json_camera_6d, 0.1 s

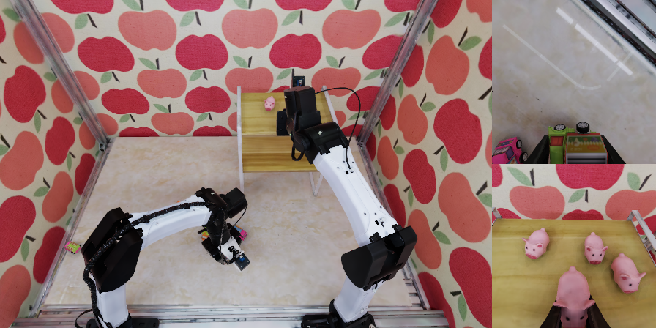R 132 -136 770, 3 -37 93, 100 0 -3, 22. L -55 283 827, 19 79 58, -77 49 -41, 47. Camera 890, 0 -63 -78
{"right": {"position": [0.132, -0.136, 0.770], "rotation": [-0.013, -0.928, -0.372, 1.000, -0.002, -0.028], "gripper": 0.022}, "left": {"position": [-0.055, 0.283, 0.827], "rotation": [0.613, 0.365, -0.700, -0.766, 0.493, -0.413], "gripper": 0.047}}

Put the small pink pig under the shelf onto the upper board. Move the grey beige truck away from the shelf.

{"right": {"position": [0.130, -0.145, 0.762], "rotation": [0.003, -0.912, -0.411, 1.000, 0.009, -0.013], "gripper": 0.018}, "left": {"position": [-0.056, 0.302, 0.805], "rotation": [0.515, 0.402, -0.757, -0.840, 0.413, -0.352], "gripper": 0.042}}
